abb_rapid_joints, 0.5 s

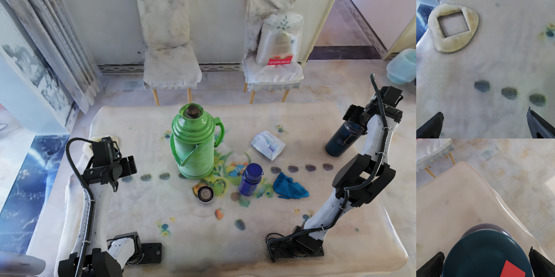R joints -35 114 114 -52 0 0, 428 -599 225, 50 -34 -80, -57 -82 0, 91. L joints 9 63 52 -46 -3 -5, 279 357 170, 54 15 -83, 27 -96 0, 91. Camera -122 46 970, 54 -3 -84, -4 -100 1
T_ROB_R: MoveAbsJ [-35.1,114.5,113.5,-52.3,0.3,-0.1], vmax, fine, tool0;
T_ROB_R: g_MoveTo 91.2;
T_ROB_L: MoveAbsJ [9.3,63.0,52.4,-46.2,-3.3,-5.2], vmax, fine, tool0;
T_ROB_L: g_MoveTo 91.3;

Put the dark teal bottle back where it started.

T_ROB_R: MoveAbsJ [-35.4,112.9,111.3,-51.2,-0.5,-0.9], vmax, fine, tool0;
T_ROB_R: g_MoveTo 91.8;
T_ROB_L: g_MoveTo 91.8;
